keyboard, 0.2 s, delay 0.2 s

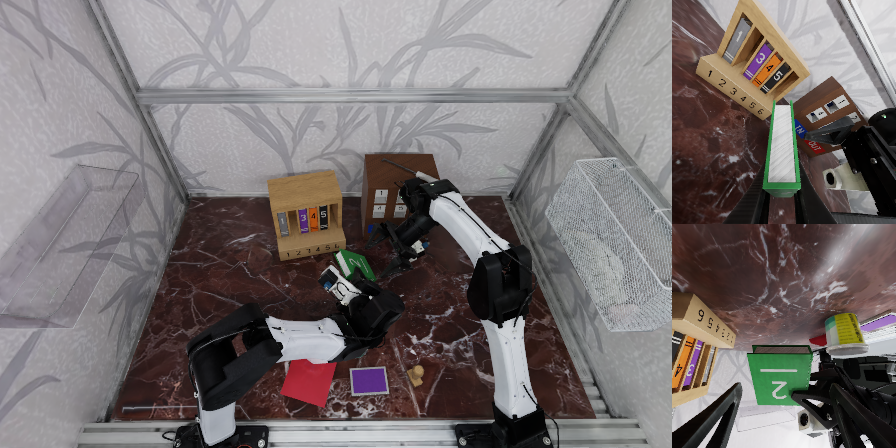R 106 744 504, -66 71 -24, 35 0 -94, 93. L 46 742 457, -11 24 96, 66 -71 25, 22. Camera 889, 0 77 64, 100 0 0

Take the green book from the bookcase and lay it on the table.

R> a4 f4 s1 L> x22
